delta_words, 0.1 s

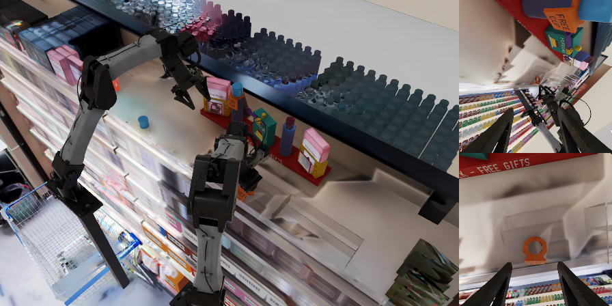R 52 942 700, 24 94 22, 65 1 -76, 70. L -99 808 929, 54 75 -38, 80 -59 -2, 66. Camera 1023, 0 75 66, 100 0 0

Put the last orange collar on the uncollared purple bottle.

R left 4 down 17 near 3 tipnear 1 close 1 L right 0 tipaway 0 open 1
